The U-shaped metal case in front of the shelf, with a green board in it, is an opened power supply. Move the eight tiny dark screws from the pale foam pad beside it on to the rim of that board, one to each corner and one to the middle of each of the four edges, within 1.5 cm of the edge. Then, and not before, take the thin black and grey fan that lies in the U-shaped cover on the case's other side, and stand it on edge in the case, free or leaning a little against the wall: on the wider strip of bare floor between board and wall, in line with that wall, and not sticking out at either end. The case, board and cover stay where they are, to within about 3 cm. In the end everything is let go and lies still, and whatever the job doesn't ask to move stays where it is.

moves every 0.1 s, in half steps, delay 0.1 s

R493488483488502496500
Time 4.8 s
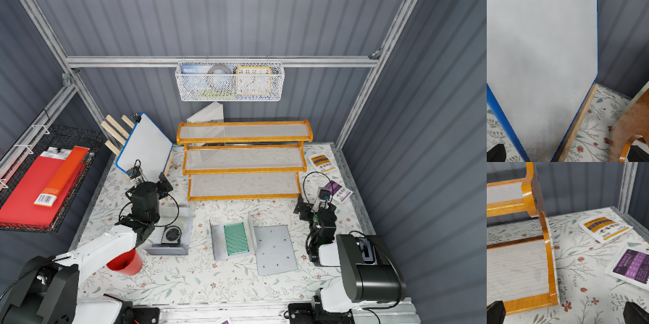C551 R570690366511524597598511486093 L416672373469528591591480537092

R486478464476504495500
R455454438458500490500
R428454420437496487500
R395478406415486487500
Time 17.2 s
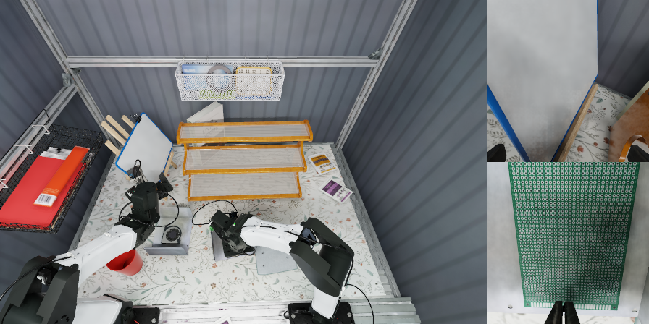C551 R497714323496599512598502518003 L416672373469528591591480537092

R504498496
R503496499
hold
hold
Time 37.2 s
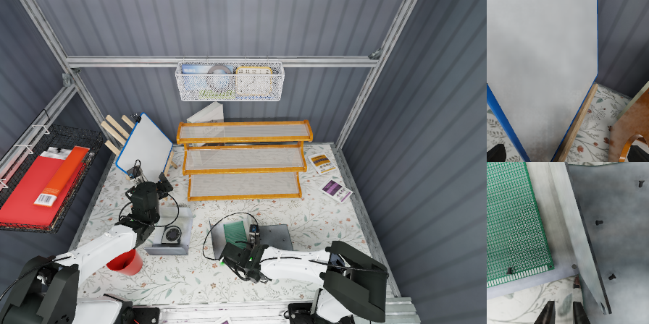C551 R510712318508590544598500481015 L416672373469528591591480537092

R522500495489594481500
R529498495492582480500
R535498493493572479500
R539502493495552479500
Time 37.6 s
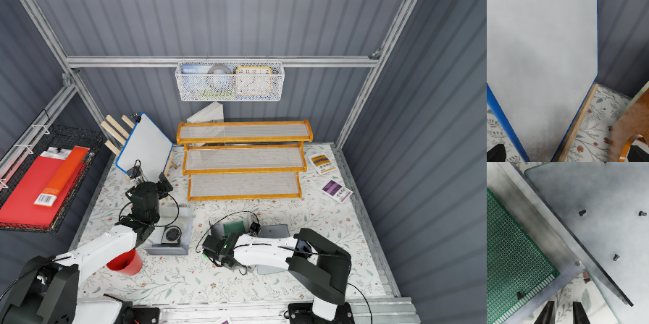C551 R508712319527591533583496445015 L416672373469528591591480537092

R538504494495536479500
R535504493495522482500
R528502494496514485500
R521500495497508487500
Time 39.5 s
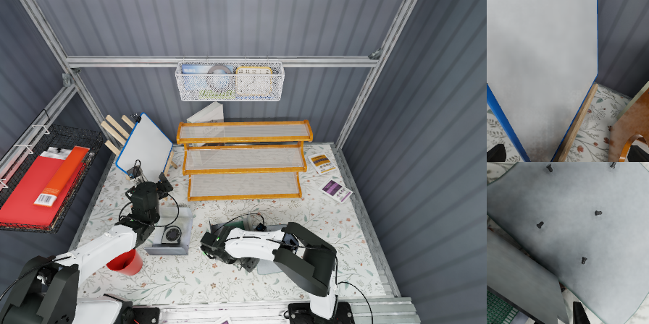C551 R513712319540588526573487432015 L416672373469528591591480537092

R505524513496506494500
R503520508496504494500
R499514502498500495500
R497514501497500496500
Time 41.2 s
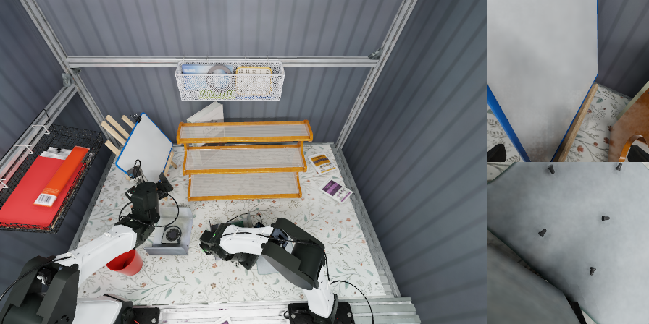C551 R514716321546586523570481431010 L416672373469528591591480537092

R500510496
R498510495
R500510496
R500510496
R498510495
R498510495
R498510495
R501504494498500504500
R499496493499500506500
R499496493
R500496491
R500500491498500504500
R500506491
R499510493497500501500
R501514494
R501514494
R501514494
R499514493
R499514493
R501514494
R501514494
R499514493
R500514491
R499502493498500504500
R501492494501500507500
R500490491501498507500
R500488487501498507500
R501488489499498506500
R503488490
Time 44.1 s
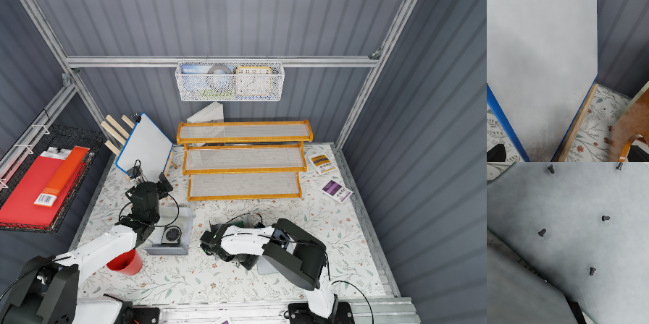C551 R514716321545586524571483431010 L416672373469528591591480537092

R500488491
R500488491
R500488491
R500488491
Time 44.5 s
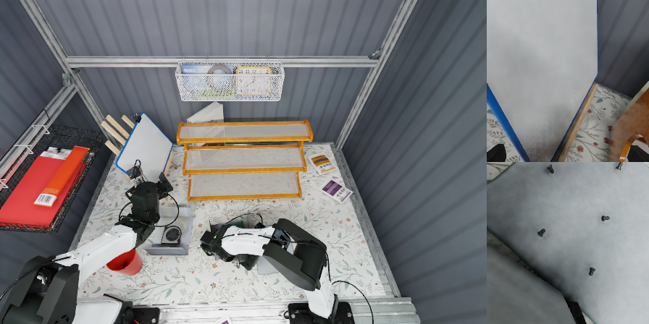C551 R514716320545586524571483431010 L416672373469528591591480537092

R500488491
R496488494
R496492496
R497496496
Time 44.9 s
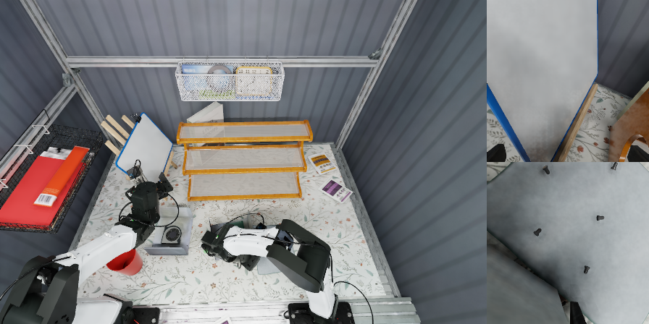C551 R514714320543587524571485431010 L416672373469528591591480537092

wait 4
R504504502499500497500
R503508504498502495500
R503512504498502495500
R503516504497502492500
R503520504497502492500
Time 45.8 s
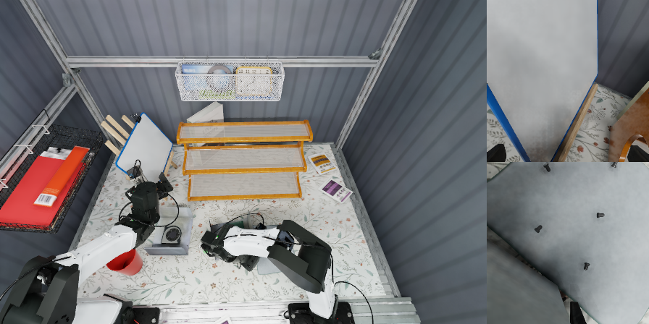C551 R514714319543587524571484431010 L416672373469528591591480537092

R503522504495502491500
R504518502497502492500
R503512504
R503510504
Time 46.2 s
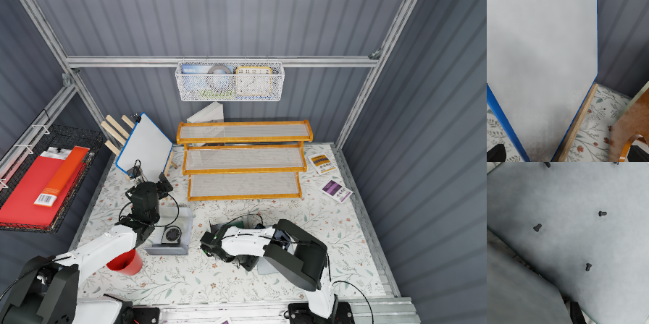C551 R514716319544587523571482432010 L416672373469528591591480537092

R503510504
R503512504
R504510502
R504510502
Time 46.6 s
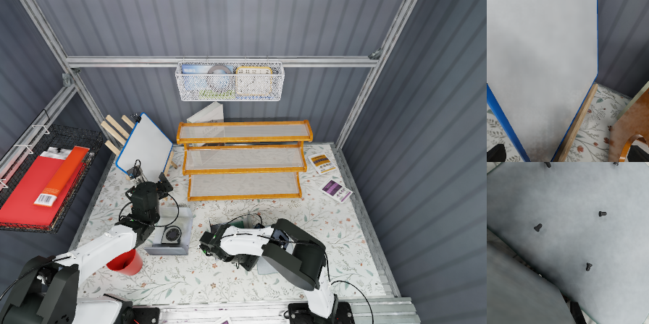C551 R514716320546586522570480432010 L416672373469528591591480537092

R502510501
R502510501
R504500502503500504500
R504488504504502506500
R506490505504502506500
R505490507504502506500
R504494506504502506500
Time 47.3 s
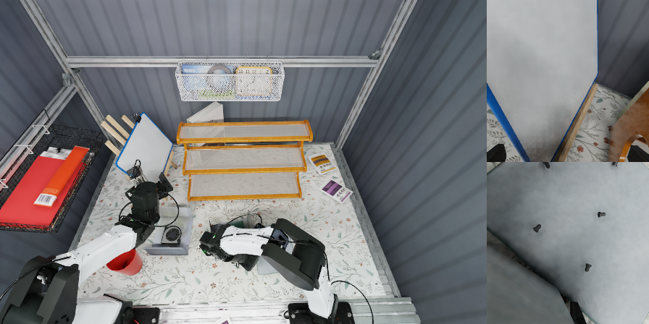C551 R514716320546586522570480431010 L416672373469528591591480537092

R502500505503502504500
R500506504502502501500
R500512504500502500500
R500512504
R500512504
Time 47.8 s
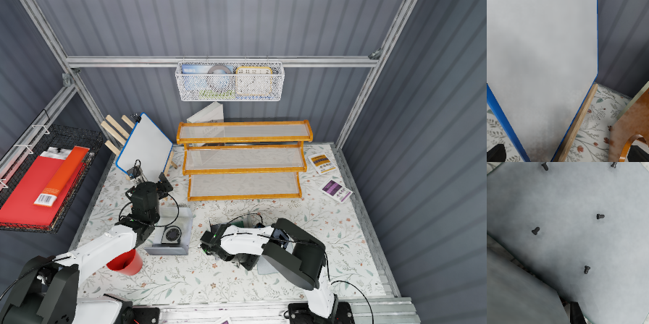C551 R514716320546586522570480431010 L416672373469528591591480537092

R500512504
R500512504
R500512504
R500512504
R500512504
R500512504
R500512504502502501495
R500512504502502501495
R503510504500502500495
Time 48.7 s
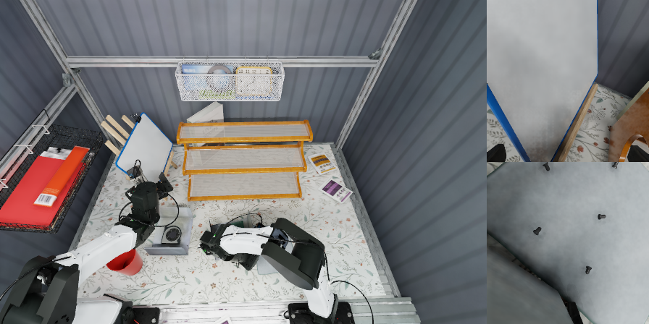C551 R514716320546586522570480431004 L416672373469528591591480537092

R501510503
R502510501
R502510501
R502510501499502502507
R502510501
R502510501
R502510501
R502510501
R502510501
R502510501
R502510501
R495496497
R487482491497500501500
R479478492489486499500
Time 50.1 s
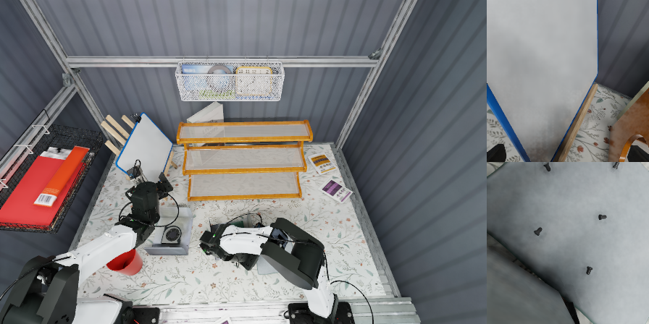C551 R514716320547586522570479431003 L416672373469528591591480537092

R473474491482470500500
R473472496470448497500
R472472497462430495500
R473472505458420495500
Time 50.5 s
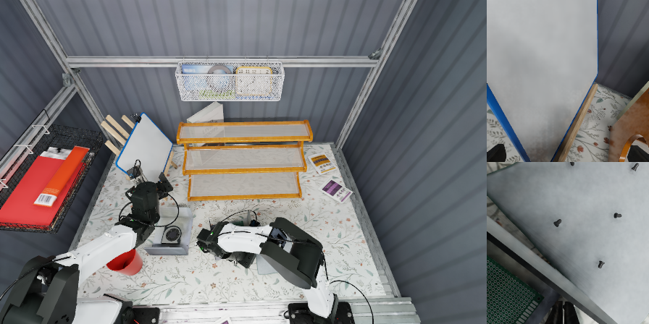C551 R510715321544588520580473447003 L416672373469528591591480537092

R474474512458414495500
R479476516462418497500
R481478520465424498500
R483480521473436500500
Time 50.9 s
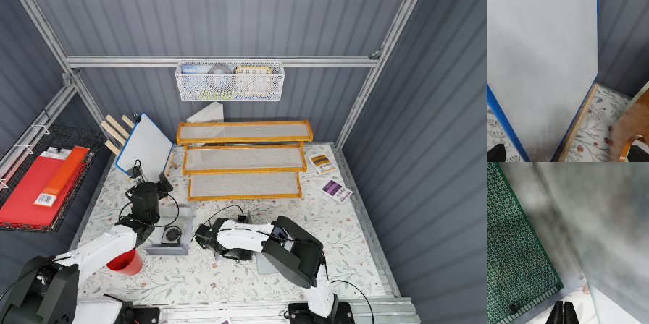C551 R508714323540590518592462486002 L416672373469528591591480537092

R482482518479446503500
R481484515487460505500
R481486515490468506500
R483488516495476506500
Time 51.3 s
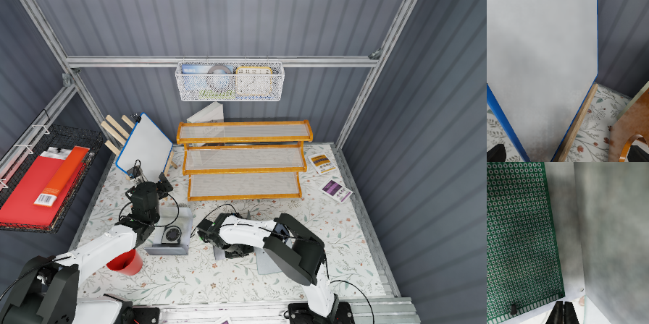C551 R508714324538591517591460510002 L416672373469528591591480537092

R485492517496480507500
R484490514498486508500
R484490510501492507500
R486490506501494507500
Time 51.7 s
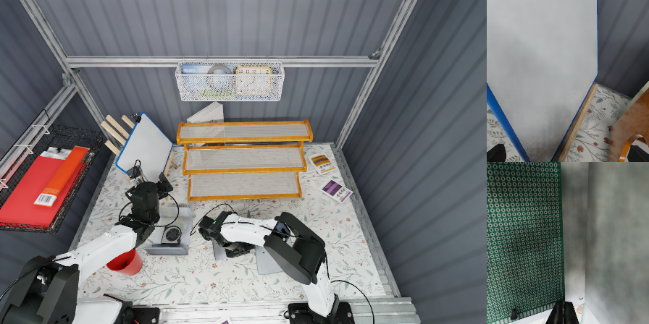C551 R507714326537591517590460517002 L416672373469528591591480537092

R486488506501496507500
R484488505501496507500
R487488505501498507500
R487490505504498506500
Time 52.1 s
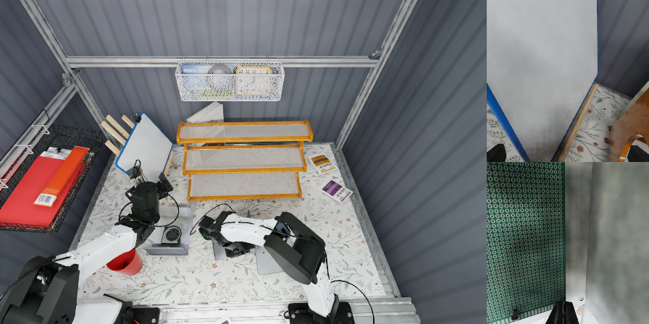C551 R507714326536592517590461518002 L416672373469528591591480537092

R489490504502500505500
R492490503
R495490502
R497492501
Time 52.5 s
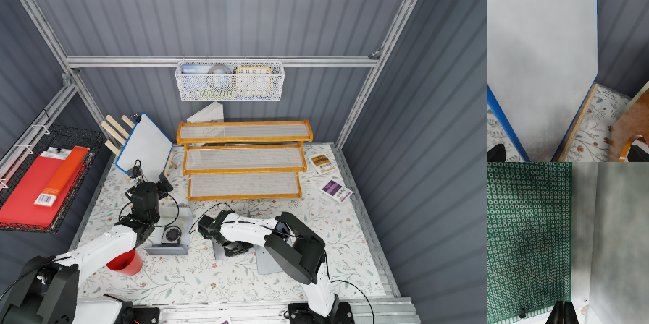C551 R506714326535592517591462518002 L416672373469528591591480537092

R500494500
R500494500
R500494500
R500494500
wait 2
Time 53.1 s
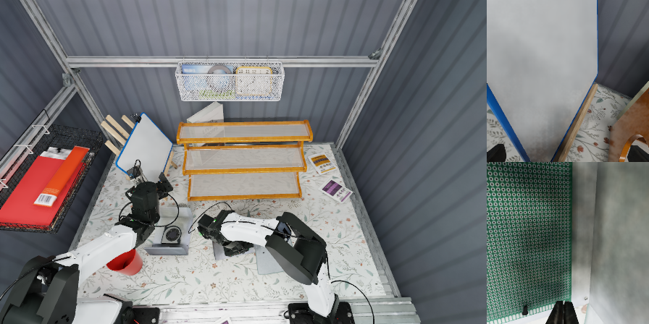C551 R505713327534592518591463518002 L416672373469528591591480537092

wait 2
R504504497
R504508497499500497500
R504512497498500495500
R504516497498500495500
R504516497
R505516498
R505516498498500495514
R505516498498500495507
R505516498
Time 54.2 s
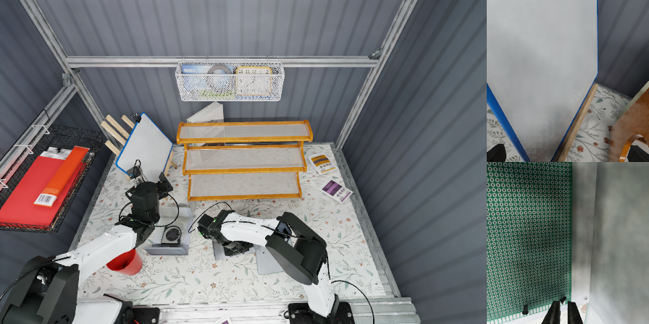C551 R505713327534592518591463518012 L416672373469528591591480537092

R505516498
R505514498
R504514500
R504510500
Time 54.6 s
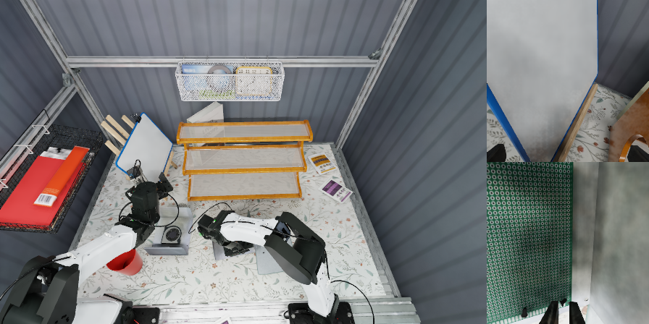C551 R506714326535592517591462518009 L416672373469528591591480537092

R498496499
R493482496
R489446495
R487412491
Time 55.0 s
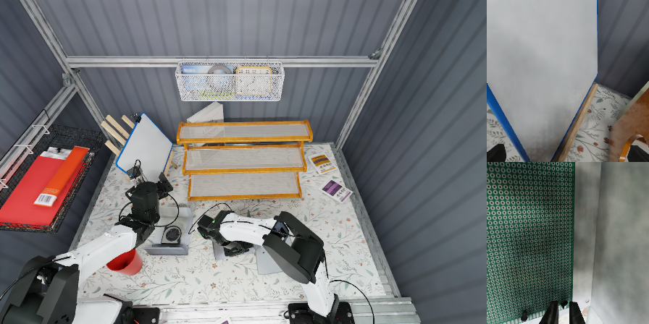C551 R505713327536592517591462518009 L416672373469528591591480537092

R489372481496500500500
R495344469493502501500
R545352458485500517500
R592374450479500530500
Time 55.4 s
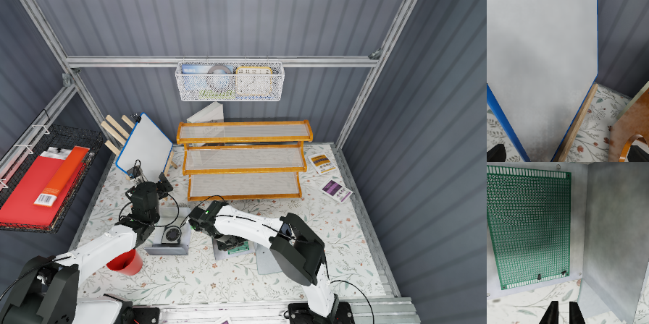C551 R500695326531593517592466519009 L416672373469528591591480537092

R636440447478496536508
R643494459480496541508
R619558467484492541505
R586590480493488546500
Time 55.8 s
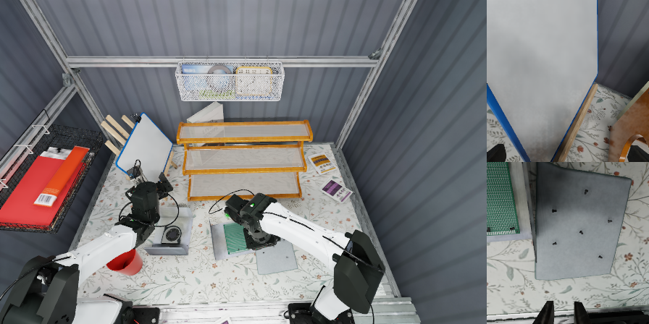C551 R528690318517598505597482517016 L416672373469528591591480537092

R558598495501486543500
R543592508509486540500
R524568523515486532500
R517554529519488525500
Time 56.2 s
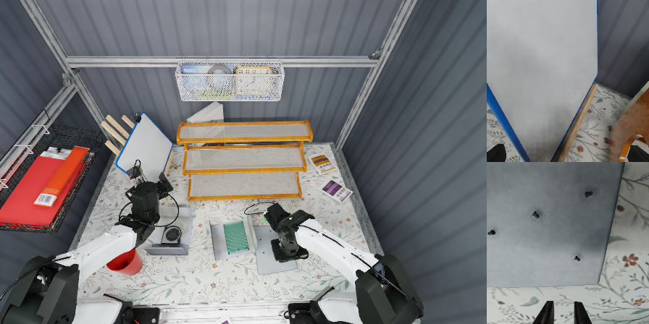C551 R543708314505600499599495516016 L416672373469528591591480537092

R502536532518488518500
R497528530516490512500
R489512526515492510500
R488506516512494508500
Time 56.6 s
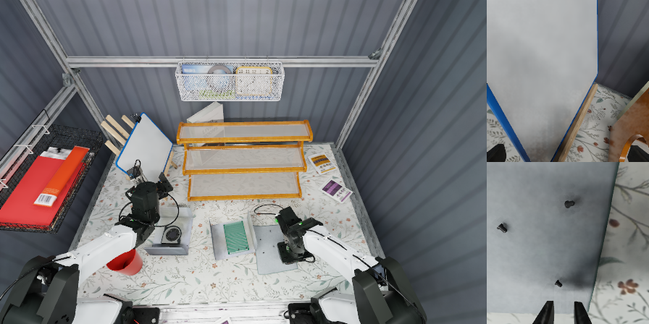C551 R545713317501600505598498519016 L416672373469528591591480537092

R490502511508496506500
R490502506505496507500
R491502505504498506500
R492502503504496506500
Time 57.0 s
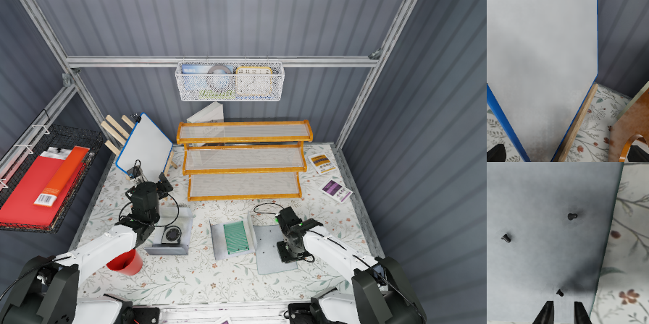C551 R544713318500600506598499519016 L416672373469528591591480537092

R493500501502498505500
R495498502
R496496503
R496496503
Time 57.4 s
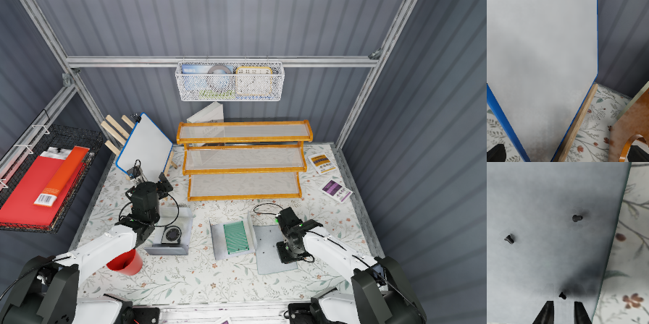C551 R544713318498600507598500521016 L416672373469528591591480537092

hold
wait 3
R502512501493500496500
R501524503484500492500
R501528503482500491500
